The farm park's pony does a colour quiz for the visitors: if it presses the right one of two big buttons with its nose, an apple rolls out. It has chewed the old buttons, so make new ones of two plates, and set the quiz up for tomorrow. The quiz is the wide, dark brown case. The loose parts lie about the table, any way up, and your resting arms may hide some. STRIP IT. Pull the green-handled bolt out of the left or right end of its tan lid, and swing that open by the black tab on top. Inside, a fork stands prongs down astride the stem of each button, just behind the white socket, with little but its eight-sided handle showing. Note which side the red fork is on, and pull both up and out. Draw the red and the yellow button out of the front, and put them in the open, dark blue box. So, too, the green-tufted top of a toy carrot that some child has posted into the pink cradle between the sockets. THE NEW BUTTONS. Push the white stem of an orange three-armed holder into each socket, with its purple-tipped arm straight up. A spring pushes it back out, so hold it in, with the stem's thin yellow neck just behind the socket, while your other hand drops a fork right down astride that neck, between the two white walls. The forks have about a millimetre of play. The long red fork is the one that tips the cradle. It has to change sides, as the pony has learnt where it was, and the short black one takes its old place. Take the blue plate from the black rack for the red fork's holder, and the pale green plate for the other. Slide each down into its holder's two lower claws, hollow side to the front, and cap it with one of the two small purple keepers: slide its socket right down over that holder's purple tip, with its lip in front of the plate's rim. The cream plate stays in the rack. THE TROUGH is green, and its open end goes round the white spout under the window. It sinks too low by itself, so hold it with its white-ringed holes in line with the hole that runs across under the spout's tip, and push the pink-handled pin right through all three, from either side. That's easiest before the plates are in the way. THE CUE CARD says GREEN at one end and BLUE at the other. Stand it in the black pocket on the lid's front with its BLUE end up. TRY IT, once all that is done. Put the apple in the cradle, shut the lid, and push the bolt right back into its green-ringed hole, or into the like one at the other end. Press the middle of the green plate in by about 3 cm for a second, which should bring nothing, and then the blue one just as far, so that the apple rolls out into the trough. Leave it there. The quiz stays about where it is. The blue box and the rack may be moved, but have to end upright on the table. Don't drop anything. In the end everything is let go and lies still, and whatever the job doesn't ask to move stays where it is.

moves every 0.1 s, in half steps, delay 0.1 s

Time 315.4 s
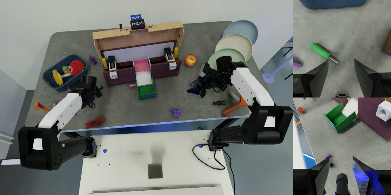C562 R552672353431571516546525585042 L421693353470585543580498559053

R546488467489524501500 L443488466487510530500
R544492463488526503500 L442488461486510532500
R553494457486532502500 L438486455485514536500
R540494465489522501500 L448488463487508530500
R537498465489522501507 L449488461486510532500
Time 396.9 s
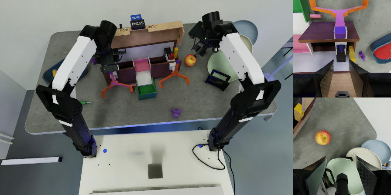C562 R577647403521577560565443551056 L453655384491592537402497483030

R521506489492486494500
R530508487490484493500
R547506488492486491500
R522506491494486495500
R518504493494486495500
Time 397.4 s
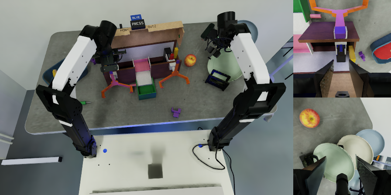C562 R592648401528578556558439555056 L453655384491592537402497483030

R529506495492484494500
R543506493493486492500
R521506496495486496500
R507504500495484496500
R506504502497484498500
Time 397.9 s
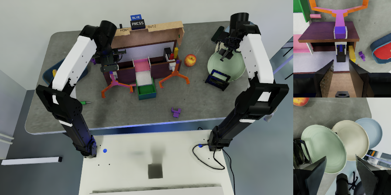C562 R605649400535577553550437559056 L453655384491592537402497483030

R506506502497486498500
R500508503497486500500
R492506504497488500500
R488506506498488503500
R485506506498488503500
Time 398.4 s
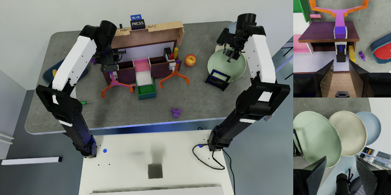C562 R612650399539576552545435562056 L453655384491592537402497483030

R485508506498488503500
R482506507500488503500
R485506506500488503500
R481506505499490504500
R475502506501490506500
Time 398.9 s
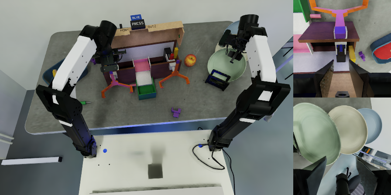C562 R616650399541576551542435563056 L453655384491592537402497483030

R470502507500490507500
R468502508501490508500
R470502507500490507500
R470504507500490507500
R474504505500492507500
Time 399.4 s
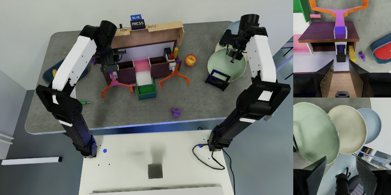C562 R614650399539576552542435564056 L453655384491592537402497483030

R483502502501494506500
R492502501
hold
hold
hold
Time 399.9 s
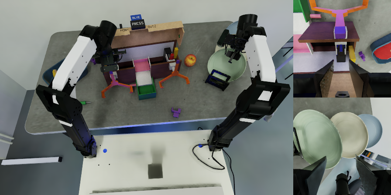C562 R612651400536577553542436565056 L453655384491592537402497483030

hold
R509516514497496500480
R517530528496492502480
R520536530495492504487
R513522520496494502500
R508514516500496500493
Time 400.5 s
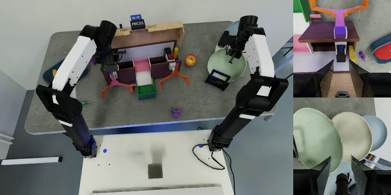C562 R614656403532579552540439568036 L453655384491592537402497483030

R508516516501498498493
R511520516
R510520513
R509518512
R507516510
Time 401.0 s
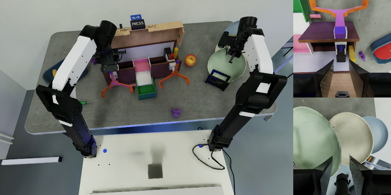C562 R616659406532579553539438568030 L453655384491592537402497483030

R506518509
R507518510
R505514506
R505508504
R503504502
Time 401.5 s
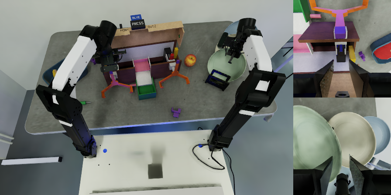C562 R617662408532579553539438568030 L453655384491592537402497483030

R503504502499500502469
R502504501499500502469
R502504501499500502483
hold
hold
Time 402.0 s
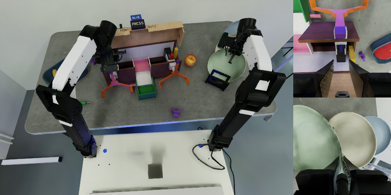C562 R617662408532579552540439568005 L453655384491592537402497483030

hold
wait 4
R496480495506500495496 L474498485504492498500
R494462488513500493496 L449494468508486496500
R494448485516502489496 L440490464512482494500
R494440488520502487496 L440490467513480493500
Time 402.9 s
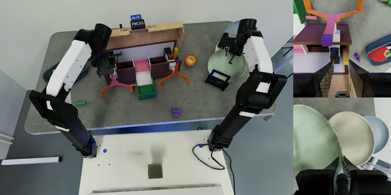C562 R616658406534576556538435565005 L445654378489591540403499476030

R494442488520502487496 L440494467513480493500
R495444486520500487496 L443494466513482493500
R494442485520500487496 L446494466514482491500
R492440484521502486496 L444494465516482492500
R494442485521502486496 L444494465516482492500
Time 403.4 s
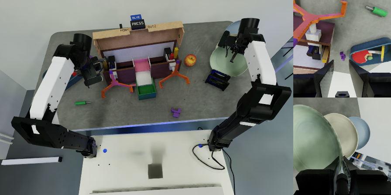C562 R614647403540564565532424556005 L430654368486587547408506460030

R489440484523500487496 L444494465516482492500
R486438482523500487496 L445496463516482492500
R486438482523500487496 L447496464515482494500
R465446483520494487496 L448494465516484495500
R445454483516490489496 L448496465516484495500
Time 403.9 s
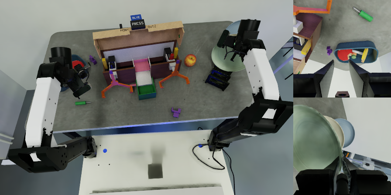C562 R609636399543551575524414545005 L416653358481582553417515446030

R432454483512488491496 L448494463516484495500
R459466488509494494496 L469494478512490497500
R461470485509496494496 L475494483511492499500
R451470482509494494496 L471496483511492499500
R432464481512490494496 L464496475512488497500
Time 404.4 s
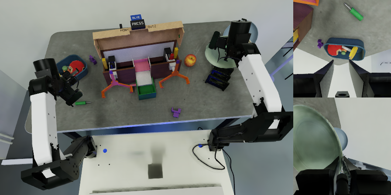C562 R595630397537545581516411542005 L406653350475578557425522437030

R459472484510496497496 L478494486511494499500
R463474486510496497496 L483494489508496499500
R450470487511496496496 L480494487510494500500
R431464485514490495496 L475496483510492500500
R460470490512496497496 L484494491508496499500
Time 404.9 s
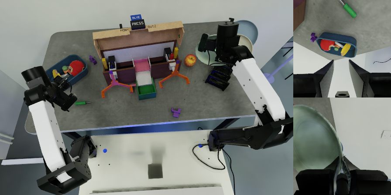C562 R579625394530540587508408539005 L400654345471575560431527433030

R463468492514498495496 L486494495507498500500
R449466494513496493496 L486494492507498500500
R431462495514492491496 L483494489507496500500
R461468498512498494496 L491494496507498500500
R464468498514500495496 L494494498507498500500
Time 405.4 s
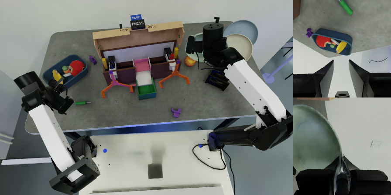C562 R566621394525533591501406533005 L397654342469573561434530431030

R451466498514498495496 L492494497507498500500
R430462499515494494496 L488494496507498500500
R458470498511498496496 L493494500
R462472496511500496496 L497494500
R451468495511500496496 L497494500
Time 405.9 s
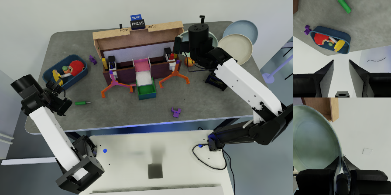C562 R554617394523526594495404528005 L395654341468572562436532430030

R431466495511496496496 L497494500504500501500
R459474494510500497496 L499494502
R463478492508500499496 L500494503
R452476491507500498496 L499494504
R430476489507496498496 L499494504
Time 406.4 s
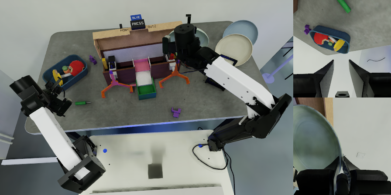C562 R539614393519522596490403524005 L394654340468572562437532430030

R459482491 L500494503
R464484488504500498496 L500496503
R454482485501500498496
R432484481500496497496
R458492486
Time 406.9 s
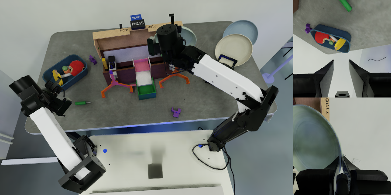C562 R523612391513521597486404523005 L394653341468571563436533430030

R465494480497498500496
R455494476496498502496
R437498470494494501496
R463502479
R469506474496498499496
